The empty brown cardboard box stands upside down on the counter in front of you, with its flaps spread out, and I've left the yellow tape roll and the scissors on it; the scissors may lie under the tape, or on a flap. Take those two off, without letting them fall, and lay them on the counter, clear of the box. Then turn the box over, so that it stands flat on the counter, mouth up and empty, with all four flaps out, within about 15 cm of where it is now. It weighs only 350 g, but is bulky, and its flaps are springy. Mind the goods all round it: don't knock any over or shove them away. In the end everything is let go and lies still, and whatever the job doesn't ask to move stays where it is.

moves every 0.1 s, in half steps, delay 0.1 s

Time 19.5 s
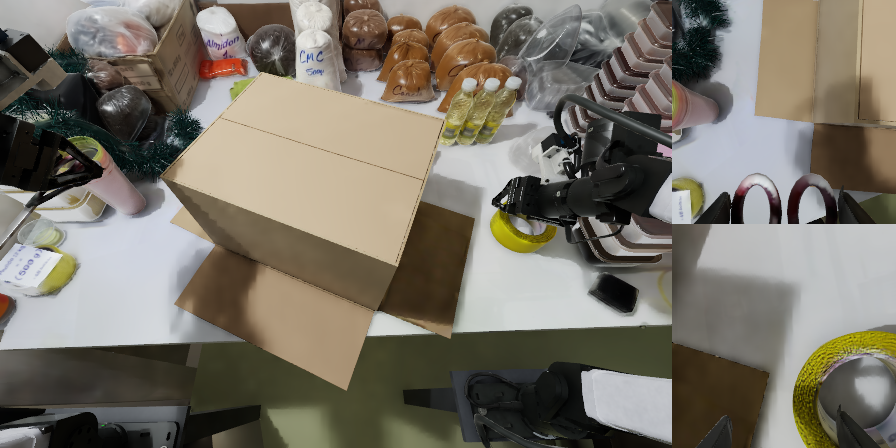C559 R580610329490585552596521484058 L411563312514587546595501469060

R487460496516512530500 L445562474494502497490
R490464499514510523500 L462548479494504497490
R487468496514510526493 L472554483496504496490
R483468495513510528493 L472566486
R481468491513512533500 L466580480496500496490
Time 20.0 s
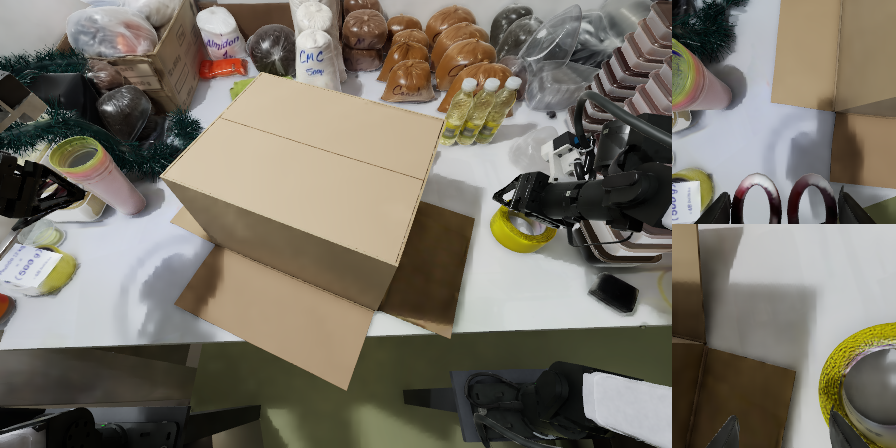C559 R577607328480579557591537480049 L400572308513587547596501472060

R486468495511510526500 L478564483496502496490
R484472494510508528493 L487568485496502496490
R481472494511508529493 L489574488496502496490
R478474491512508532500 L488592484494498495490
R484474494508506526500 L494574486493500493490
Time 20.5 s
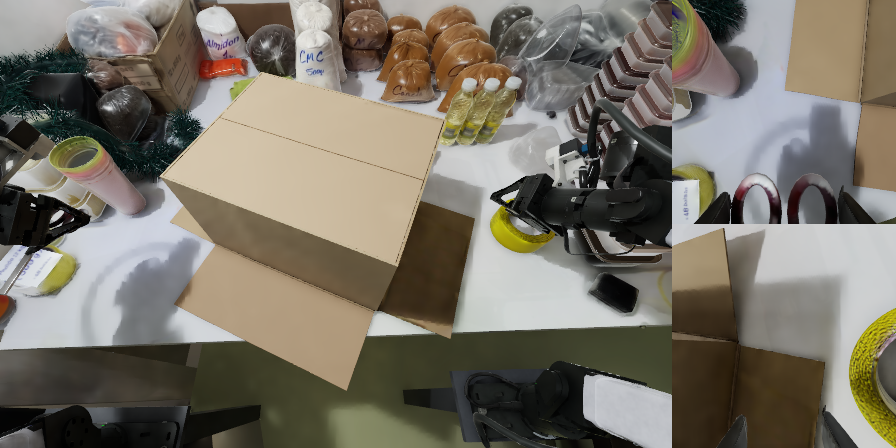C559 R573605326470572562581553477041 L393586306511587548597502474060

R483476492507506528492 L499576486494498495490
R480476493507506531492 L501580493497498494490
R475476488507506534500 L502598486493496493490
R483476492507504528500 L505578483491498492490
R480478490506504529493 L508580485491496492490
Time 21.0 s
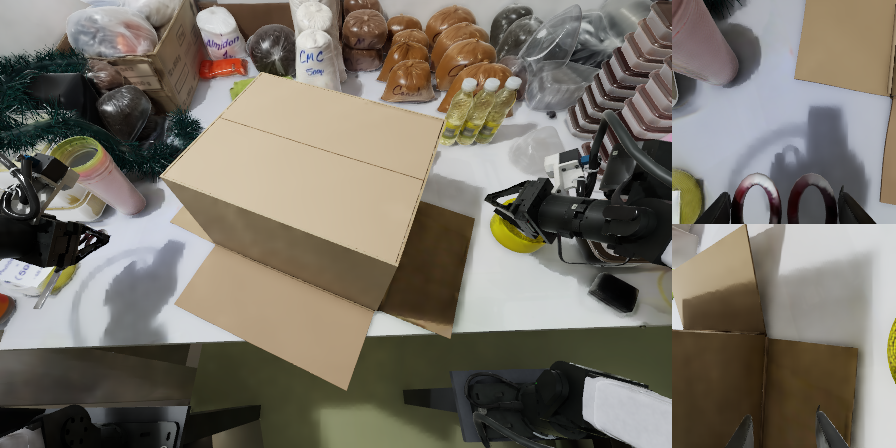C559 R568603324459565564570568476034 L391600305510587549597503477060

R477478490506502535493 L508590491491496492490
R474480487506502535500 L512598487488496492490
R467480483502500542492 L513606482485496489490
R461480481500500548492 L513608482487496491490
R454480480497496554489 L515602481487498491490
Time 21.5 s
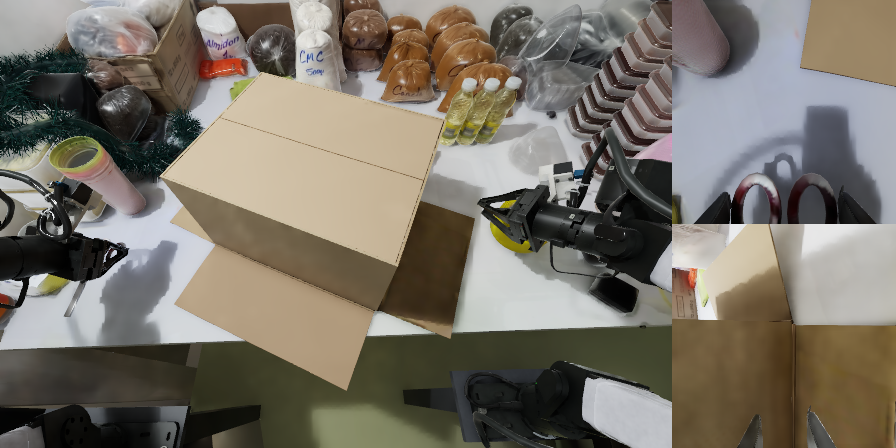C559 R562603322447554566553581476022 L390613306508585552597504478060

R449480476493494558492 L517596478484498491490
R448482474489490557491 L515576481485498492490
R443490473483486557494 L515564481487498491490
R439494472479480556490 L513548480488498492515
R438496471474478555494 L515538481488498492515
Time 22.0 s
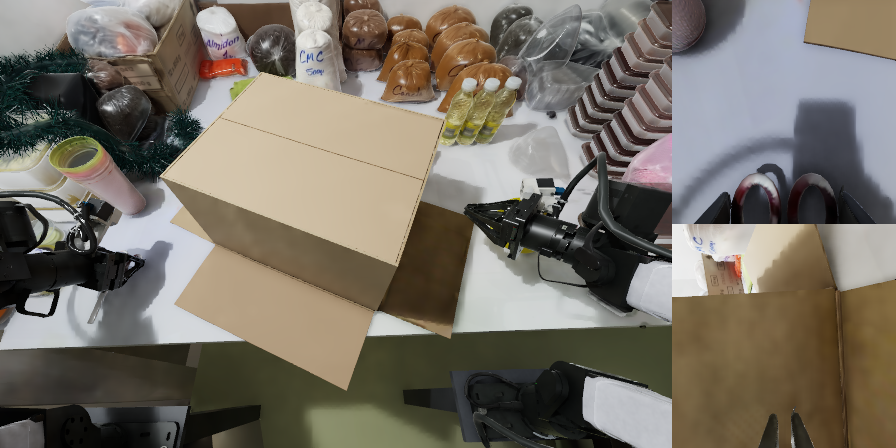C559 R553601320430534563525594477003 L390625306509586551598503478061

R438496473471474552500 L513510482488498492511
R438496473469472553500 L513490482488498492500
R444498476468474544500 L514456491495502493500
R449502476465474539500 L508420512510504495500
R454502480468476533500 L507402525518506495500
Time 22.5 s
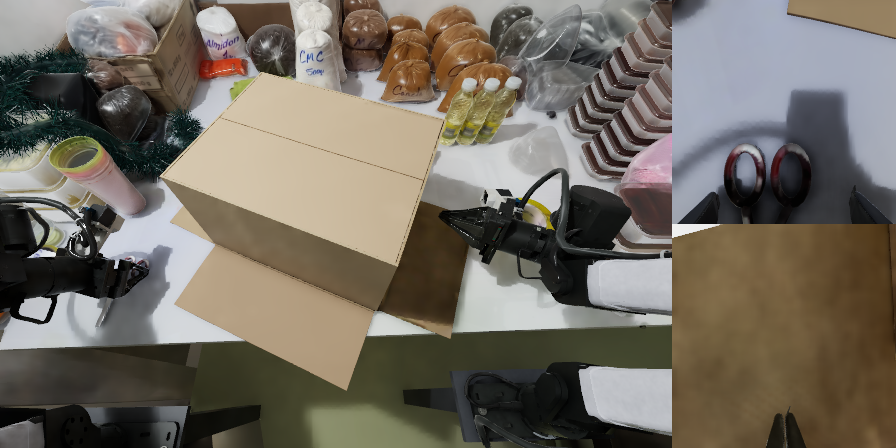C559 R541601317414517548501595468000 L392623302511588545598499478073

R445504486472480525500 L520408529523502483486
R437510489471482520500 L531416531526500475486
R457508494477488514500 L529442521519498474494
R482506502482498508500 L535452521512490465489
R499498510492504503500 L539458525509484457489
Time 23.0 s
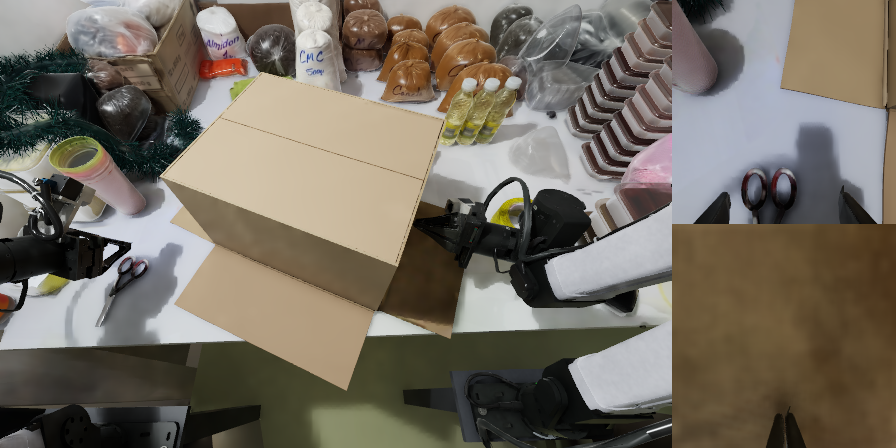C559 R530603314406510533493589455000 L395607307517579559597496477057

R502496510 L546454533510480450484
R502496510 L549450539510478447489
R502496510 L559454540508482443485
R502496507 L561460539506482440489
R502496507 L564466536500486438484
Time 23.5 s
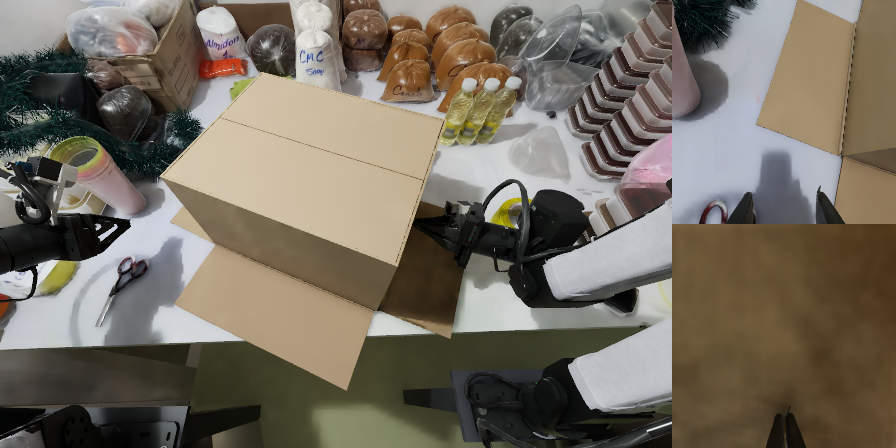C559 R530603314406510534492587451000 L400599313528567569595473488031

R500496506 L567478531494488435489
R500496503 L567484531490490434486
R500496503 L568494529485492433490
R500496503 L569504528480496433487
R500496503 L569508528477498433492
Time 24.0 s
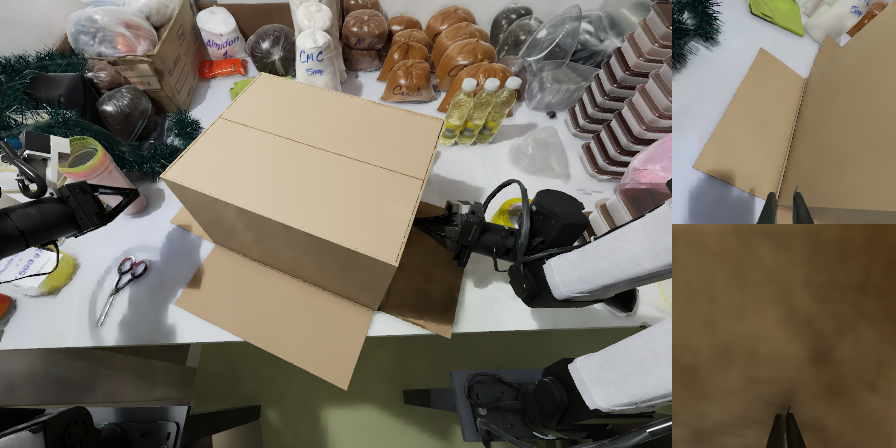C559 R530603315407510534492587452000 L410590322542550576582444491004

R500496503 L568516529473500432500
R500496503 L568516529471502433500
L567522531468506434500
L565524532467508435500
L564530534464510438500
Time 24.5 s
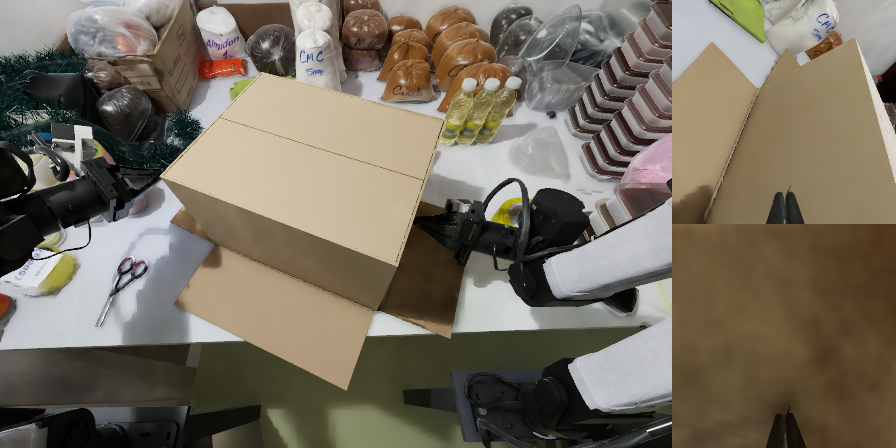C559 R530603315407510535492587452000 L420588330558535574557418494000

L561530537463512440500
L560528541463516442500
L557530544463518442500
L554536541460520445500
L554544538456522447500
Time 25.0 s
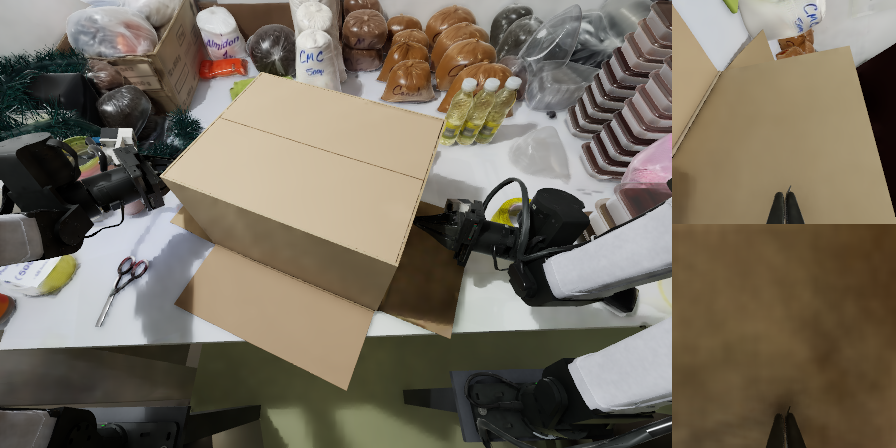C559 R530603315407510535492588453000 L429591340572521566527404502000

L551548536458522454500
L547548532460520461500
L541546526464518468500
L535540521470514476500
L531538517476512481500
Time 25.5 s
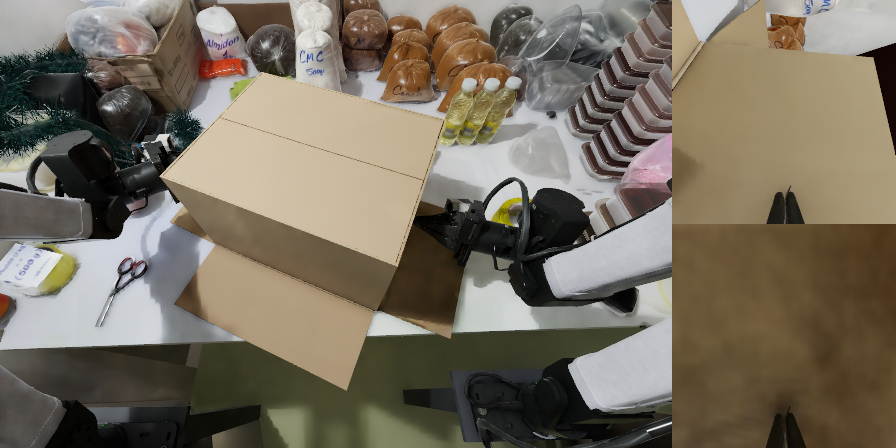C559 R530603315407510535492588453000 L435597348582513556504401516000

L528536514481510488500
L526536513484508491500
L525536512485508492500
L523536513487506494500
L523538513487506494500
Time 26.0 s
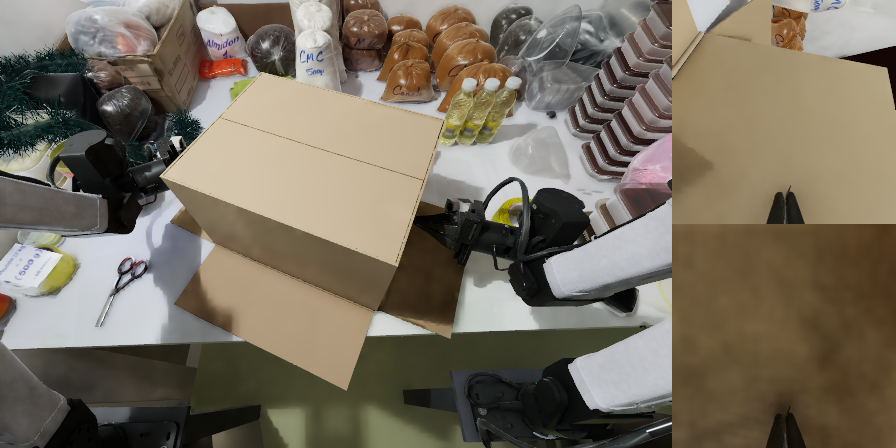C559 R530603315407510535492588453000 L438599350584511553499402521000

L523536513488506495500
L522532509488506495500
L517530505490506496500
L517526502491504498500
L517528502491504498500
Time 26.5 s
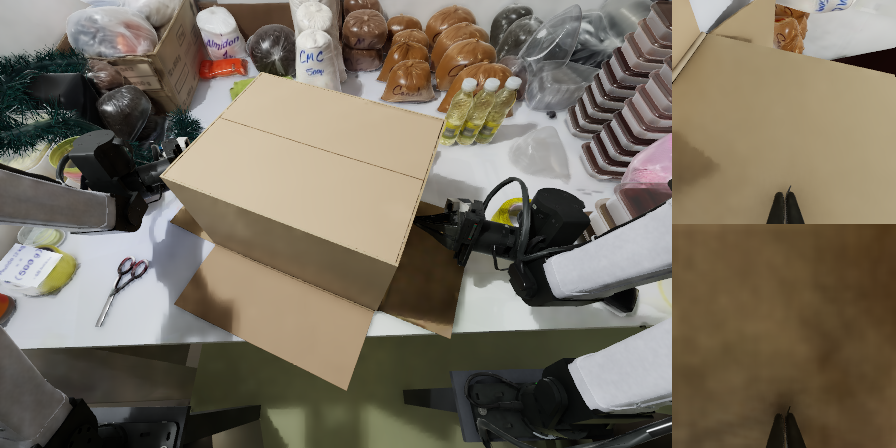C559 R530603315407510535492588453000 L439601352585510552498403523000

L516528501491504498500
L516528501491504498500
L513524501491504498500
L507512501
L503502500
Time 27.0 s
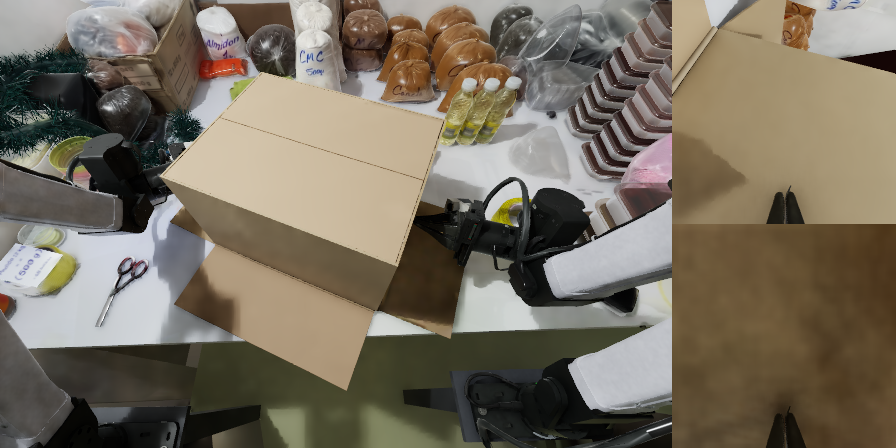C559 R530603315407510535492588453000 L440604352586511551497403526000

hold
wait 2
R496500502 L504502498
R492500503 L508502497
R487500505 L515502492500502500500
R487500505 L519502488500504500500
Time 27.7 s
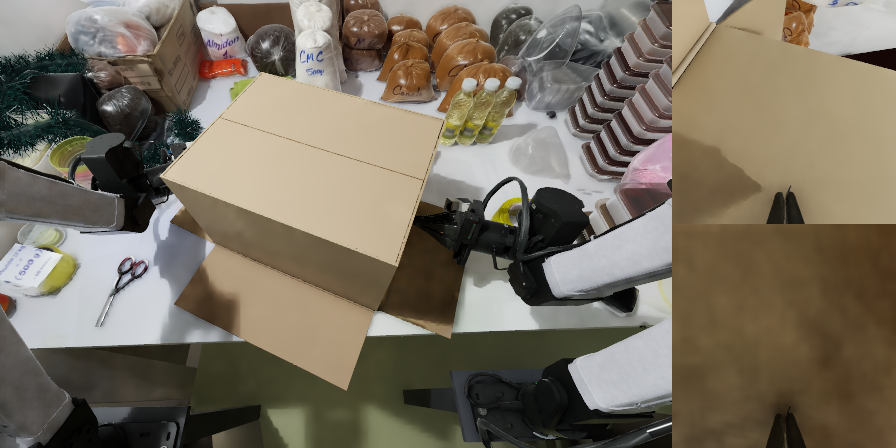C559 R530603315406510534492588453000 L442604352586511549497404526000

R490500508500502500500 L525504482499508499500
R490500508 L531504474497514497500
R489500506500500500500 L542504463497520497500
R489498506 L554504452496526496500
R491498513501498501500 L550504442494528495500
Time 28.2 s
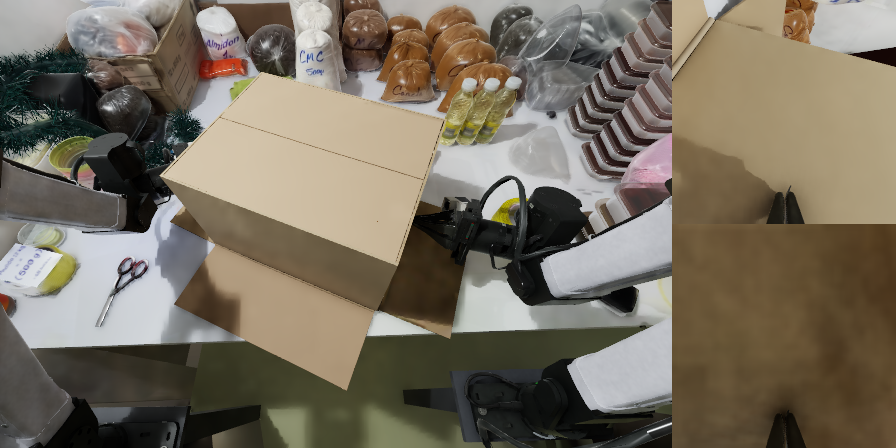C559 R529602315406509533493588454000 L442604352586511549497404527000

R495498523 L546502434491530492500
R498500536500494503500 L544502416487534488500
R501500544500490503500 L542502397484540485500
R498502547499486504500 L544502383479544484500
R495502541499484504500 L548496376478548483500
R491504527500486503500 L552492386482548484500
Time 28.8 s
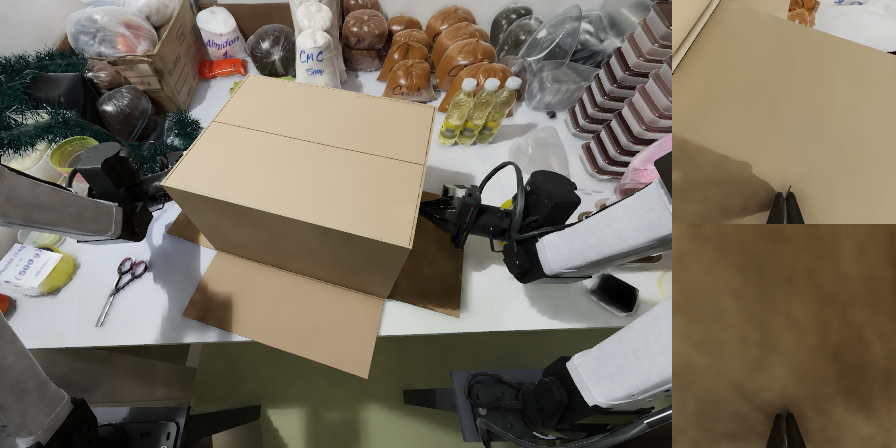C559 R531602323405508531492589454000 L440605347587509549493405532000

R487506515500484503500 L560486389485548487500
R479508508499484504500 L561484394487546488500
R476508505497482503500 L561482396489546488500
R473508500496482504500 L563480401492546488500
R474506496497482503500 L565480405492548490500
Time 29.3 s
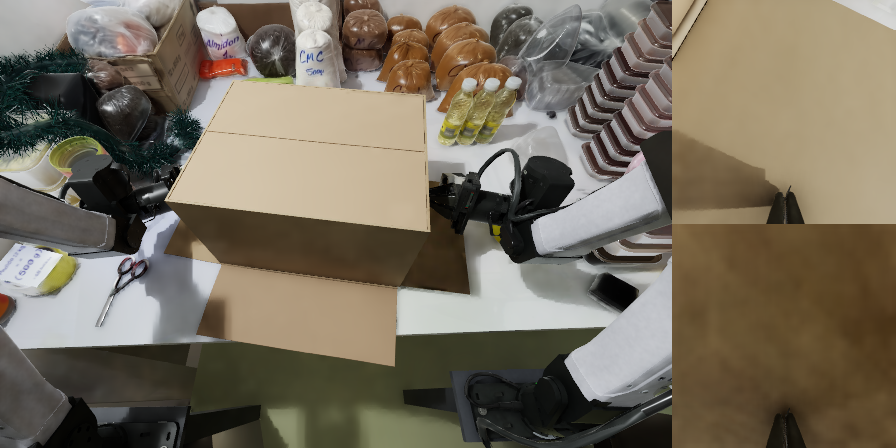C559 R532602330405506529492589455000 L439606341589508546488408539000

R470510492494480503500 L566480406492548490500
R467508489494478503500 L567478405495546490500
R464510489494476503500 L566478403495546490500
R462510482494476503500 L568478407494546492500
R462510476496476504500 L567478415497544492500
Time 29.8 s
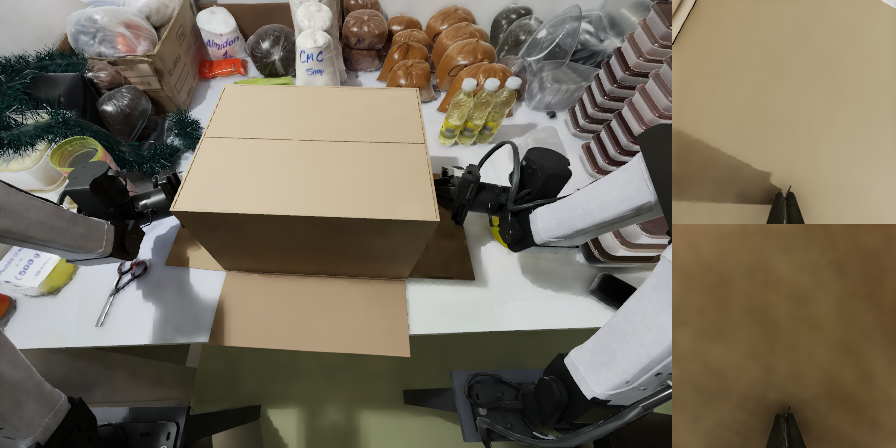C559 R533601334404506529492589455000 L439606337590507543487410542000

R460510469496476504500 L567478417498544493500
R460510467494476503500 L565478422498542493500
R459508465494476503500 L566478425500542494500
R459508465494476503500 L564478426500542494500
R459508465494476503500 L564478426501542496500
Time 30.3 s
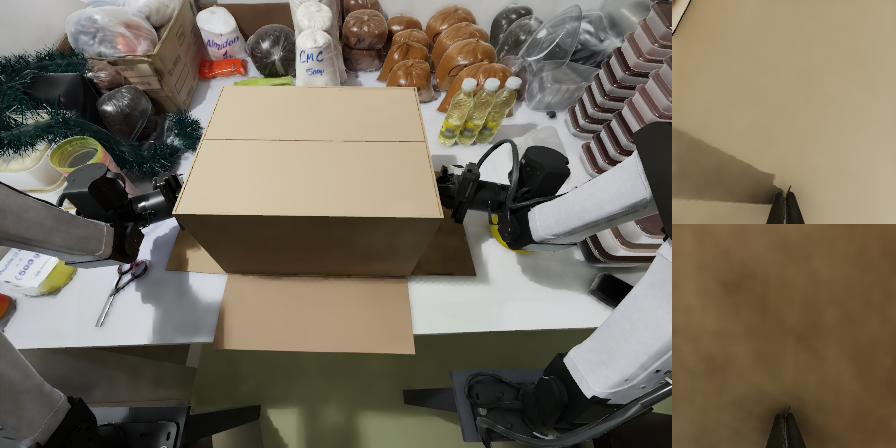C559 R533602335404506529492589455000 L439606336591506542486411544000

R459508465494476503500 L564480426501540496500
R459508465494476503500 L566478427501540496500
R459508465494476503500 L564478429503540497500
R460508464496476504500 L564478429503540497500
R459508465496476504500 L564476429504540496500
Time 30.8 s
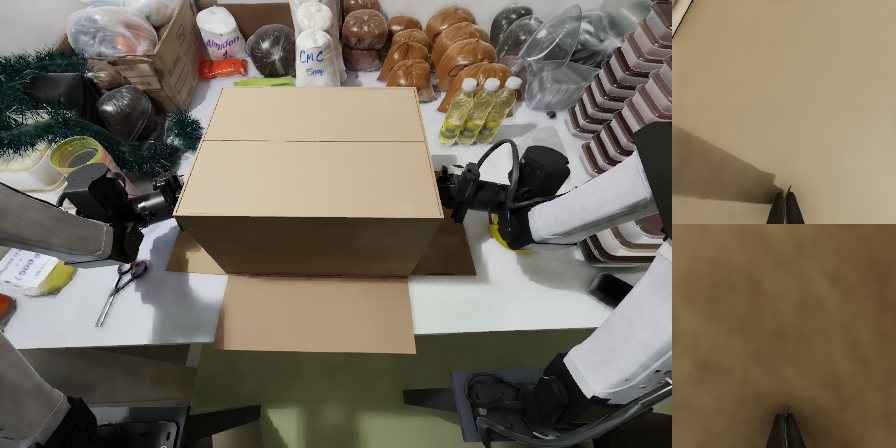C559 R533602335404506529492589455000 L439606336591507541486412545000

R460510464494476503500 L564476429504540496500
R458512462492476503500 L564478429504540496500
R458510462493476502500 L564478429506540497500
R458508462494476503500 L563478430504540496500
R458508462497476503500 L563478430506540497500
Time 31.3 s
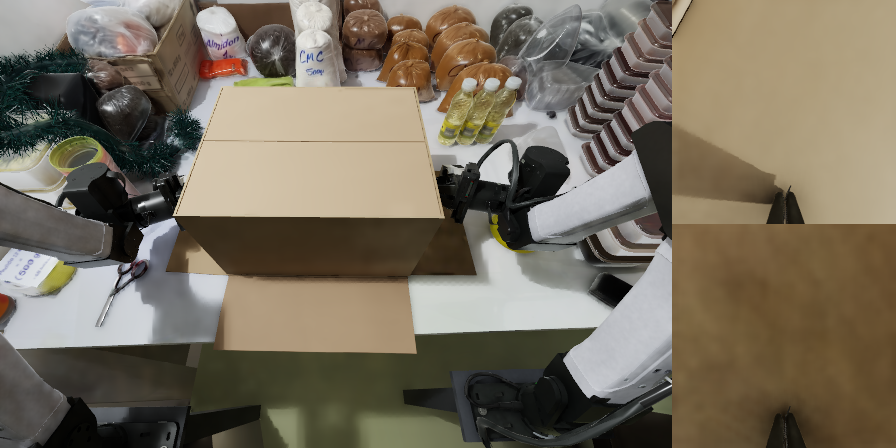C559 R533602335404506528492589455000 L439606336591507541486412546000

R458508462497478503500 L563478430504540496500
R460508464494478503500 L565476432506540497500
R458510462494478503500 L565478432504538496500
R458510462494478503500 L565476432507538495500
R458510462493478502500 L565478432504538496500
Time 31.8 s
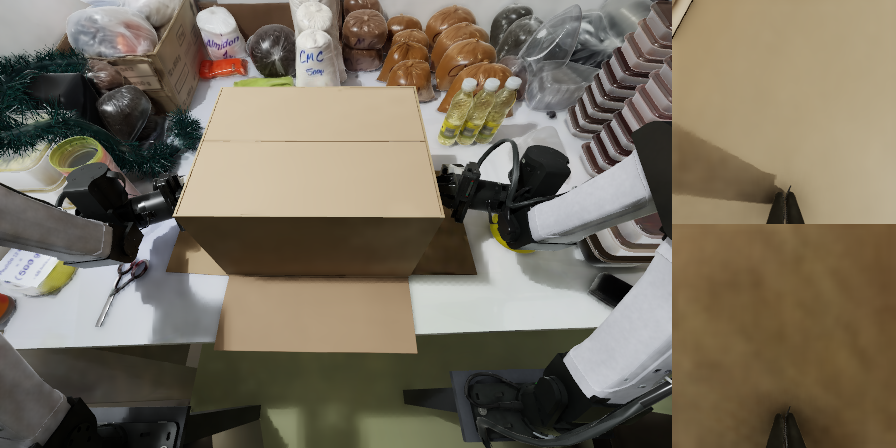C559 R533601335404505528492589456000 L439606335591506541486412545000

R458512462492478503500 L565480432503538497500
R458508462494476503500 L565482432503538497500
R458508462494476503500 L563480433504538496500
R458508462494476503500 L563478433506538497500
R458508462494476503500 L563480433504538496500
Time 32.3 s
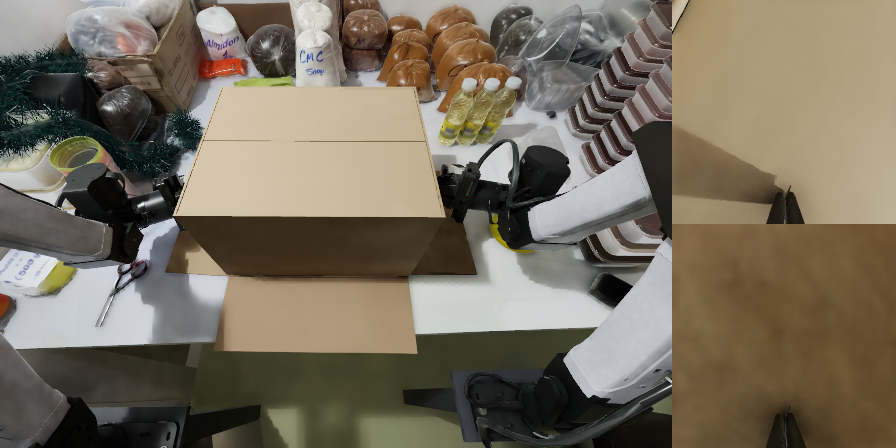C559 R533602335404506528492589455000 L439606335591506541486412545000

R458508462494476503500 L563480433504538496500
R458508462494476503500 L563482433503538497500
R457508464494476503500 L563484433503538497500
R458508462494476503500 L563484433503538497500
R458508462494476503500 L563480433506538497500
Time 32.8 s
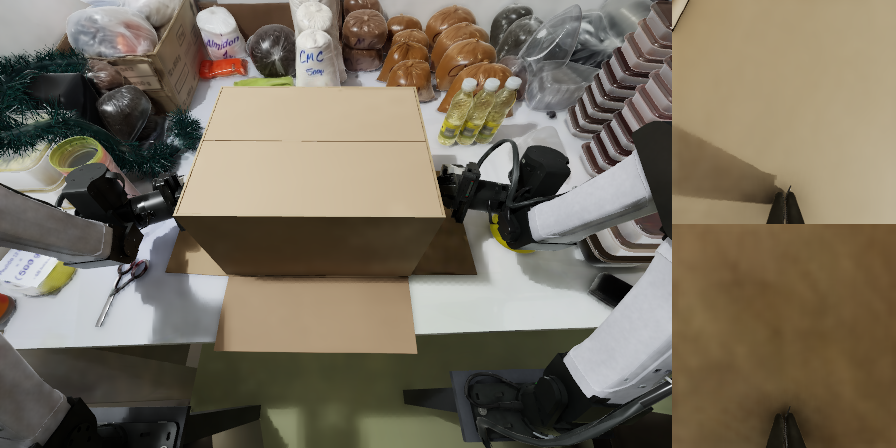C559 R533602335404506528492589455000 L439606335591506540486412546000

R458508462494476503500 L563480433506538497500
R454496458500476503500 L566468441508542497500
R450484454503474503500 L570454447513546498500
R450454454506474503500 L570424447515546498500
R452424454507474501500 L568392446521544498500
R452394454517472499500 L568358443531544501500
R451418459521472500500 L568376443531544501500
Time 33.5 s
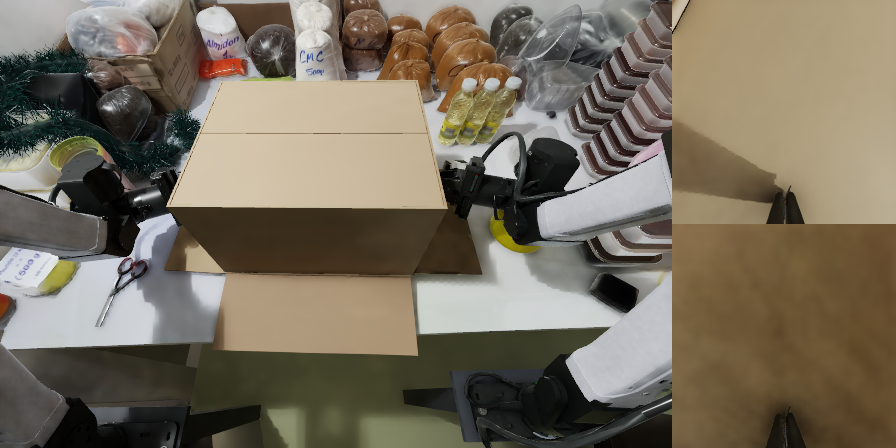C559 R533595334404506528492588454000 L439601336592507539486413548000

R453410463530472500500 L568368440541544505500
R453408463532472497500 L568366437547544508500
R453422460530472497500 L566386436544542505500
R453404463544470496500 L566364436558544507500
R454400461546470493500 L566358436560544508500
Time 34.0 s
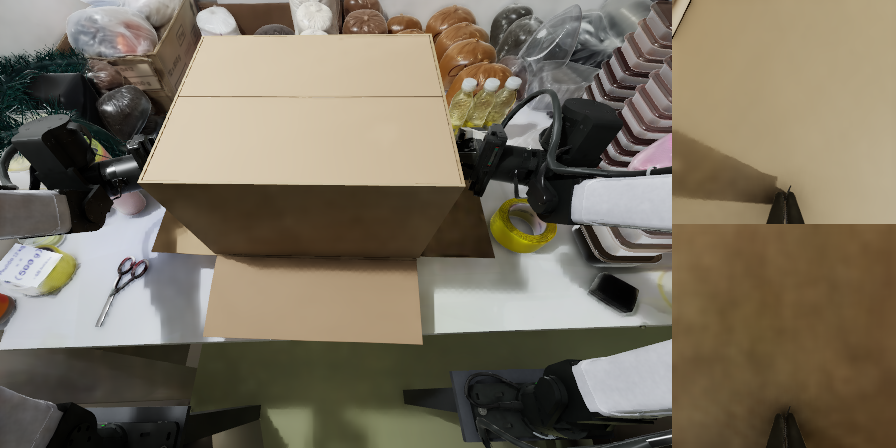C559 R533579335404506528496594466000 L439584337593507537492408538000

R454424461538470497500 L565380434553542507500
R456406460551470495500 L565364432563544508500
R457402461549470493500 L565356432563544511500
R456420463542472495500 L565378432556542507500
R458404462555472496500 L563358427567542509500
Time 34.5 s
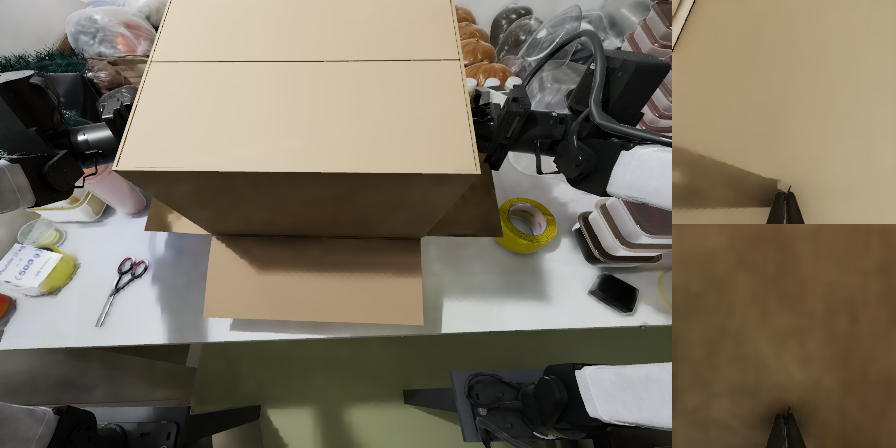C559 R533563335404506526502599485000 L439569338593508536500402520000

R457438464537474498500 L563390427550542505500
R459428465541474497500 L563376427558542507500
R459448465530476497500 L563396425550542505500
R460428467539474495500 L563376422558542507500
R460446467532476497500 L563392422550542505500
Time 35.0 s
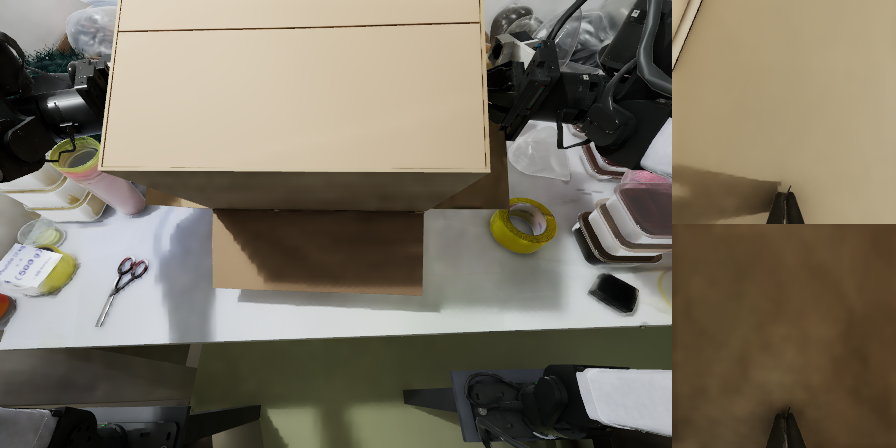C559 R533551334403505524507600506000 L439558340593507535507400502000

R462442468544476496500 L563388419560542508500
R462446468548476495500 L561388418566542511500
R462456471539478495500 L563400419560542508500
R462466471548478495500 L561406418568542508500
R463480472551478495500 L562420416570542509500
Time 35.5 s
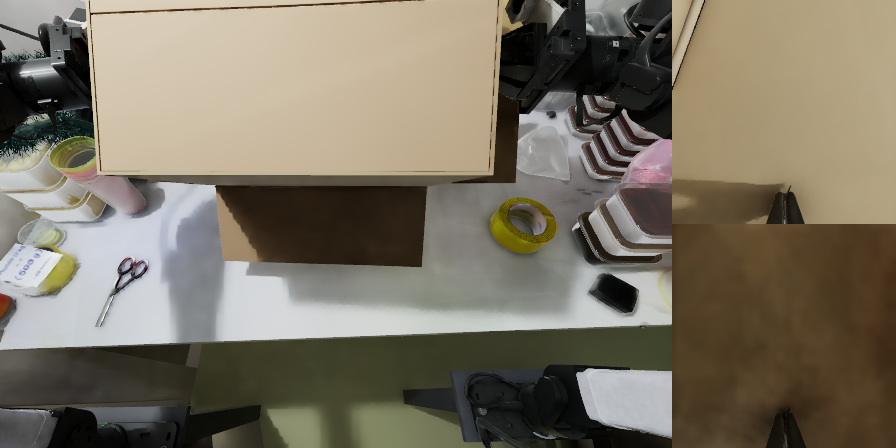C559 R532541333403505522511596527000 L439549340594508534515403481000

R465486471555476493500 L564426412574542510500
R465488471561476493500 L563426409578544512500
R466490469565478494500 L565428405581544512500
R466494469565480494500 L564426402584544511500
R467500468561482493500 L564426396584542511500
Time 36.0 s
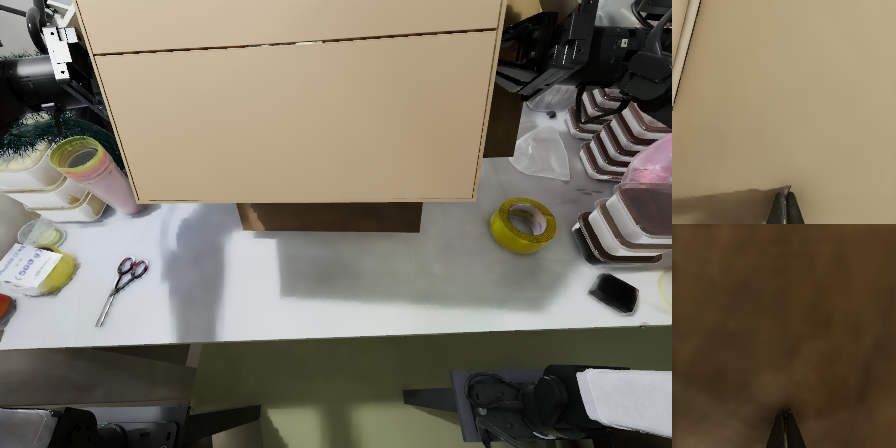C559 R532538332402504519514581557000 L439549340594508533524415454000

R467506465558482493500 L564432393581542512500
R469510466558482493500 L565440392578542512500
R470512465555482493500 L567452393578544512500
R470514465555482493500 L567460393574544510500
R468514463555482493500 L567462393573544512500
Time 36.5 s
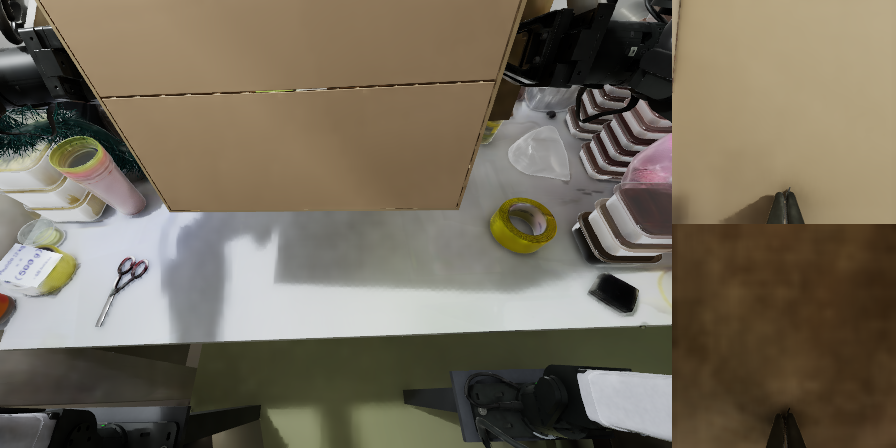C559 R532537330402503519517552583000 L439544337594507535532442425000

R468514463555482493500 L568460392573544512500
R470514462555482493500 L567458390576544512500
R470514465556482494500 L567456393577544510500
R470514465556482494500 L567460393574544510500
R469512466554482494500 L566462398571544511500
